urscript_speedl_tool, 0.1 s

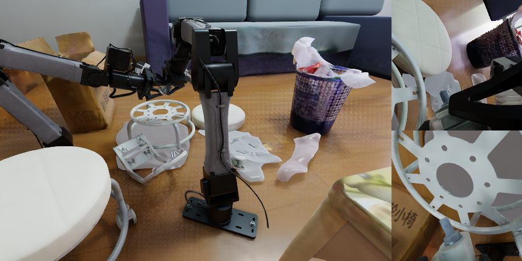R -109 248 755, -45 85 28, 31 45 -84, 43. L -123 245 751, 82 31 48, 49 -83 -28, 50. Camera 488, 0 50 86, 100 0 0

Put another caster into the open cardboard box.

speedl(in_tool([0.010, -0.001, 0.015, -0.11, 0.02, -0.05]), a=5) # right
rq_move(29) # right
speedl(in_tool([-0.003, -0.008, 0.005, 0.03, -0.01, -0.02]), a=5) # left
rq_move(163) # left
